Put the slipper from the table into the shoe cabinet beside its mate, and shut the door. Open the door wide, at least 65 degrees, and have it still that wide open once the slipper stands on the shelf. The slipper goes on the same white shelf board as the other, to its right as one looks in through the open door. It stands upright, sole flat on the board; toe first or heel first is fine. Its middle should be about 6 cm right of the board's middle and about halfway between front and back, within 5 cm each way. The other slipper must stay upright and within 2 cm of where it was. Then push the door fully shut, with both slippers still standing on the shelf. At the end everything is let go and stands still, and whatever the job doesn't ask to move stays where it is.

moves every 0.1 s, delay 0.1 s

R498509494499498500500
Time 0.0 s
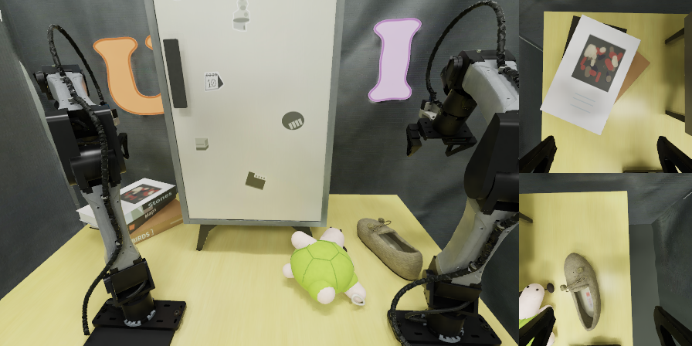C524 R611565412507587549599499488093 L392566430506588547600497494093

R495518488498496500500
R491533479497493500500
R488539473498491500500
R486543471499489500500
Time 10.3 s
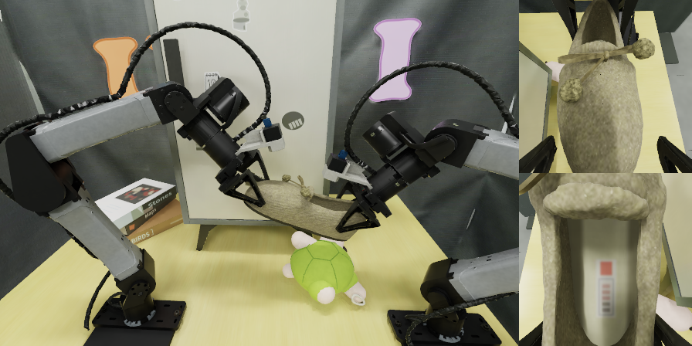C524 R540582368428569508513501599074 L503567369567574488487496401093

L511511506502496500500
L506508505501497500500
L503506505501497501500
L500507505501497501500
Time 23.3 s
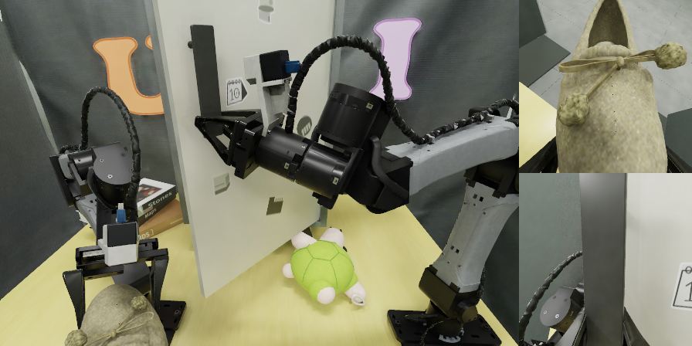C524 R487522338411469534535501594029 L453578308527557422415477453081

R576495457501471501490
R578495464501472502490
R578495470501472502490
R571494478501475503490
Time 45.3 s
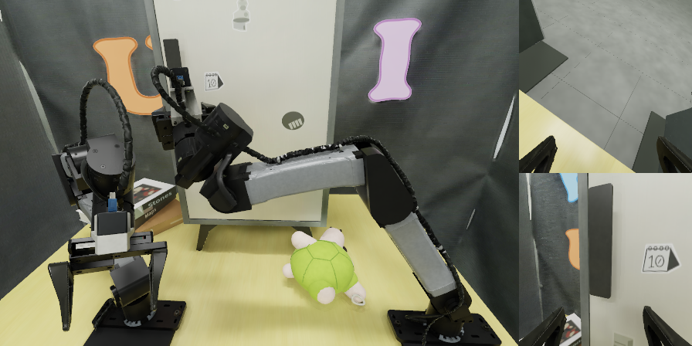C524 R462526390473467590596499528073 L452574308526554420413477456093

hold
hold
hold
hold
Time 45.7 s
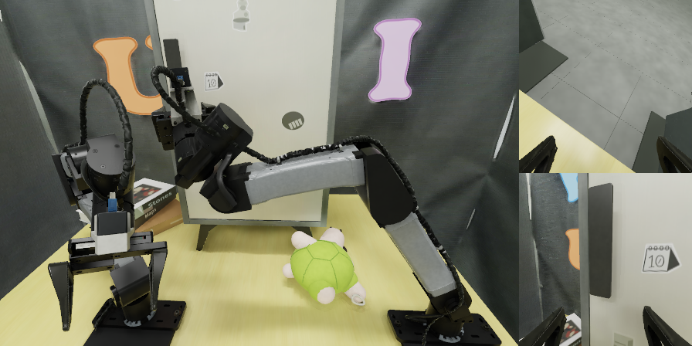C524 R462526390473467590596499528073 L452574308526554420413477456093

done
